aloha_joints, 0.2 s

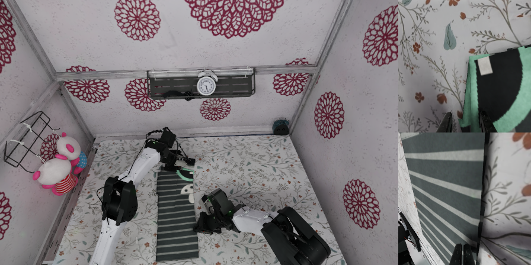R joints 35 99 42 -4 -38 42, 225 -23 23, -2 72 -69, 5 -69 -72, 3. L joints -21 150 135 -54 17 82, 526 44 34, 23 -40 -89, -92 22 -34, 31. Camera -61 -44 887, 69 -1 -72, -3 -100 -2
[-0.368, 2.621, 2.364, -0.945, 0.292, 1.432, 0.33, 0.608, 1.735, 0.738, -0.065, -0.656, 0.738, 0.04]

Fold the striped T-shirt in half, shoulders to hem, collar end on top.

[-0.371, 2.632, 2.351, -0.936, 0.301, 1.439, 0.32, 0.614, 1.734, 0.725, -0.051, -0.656, 0.739, 0.03]
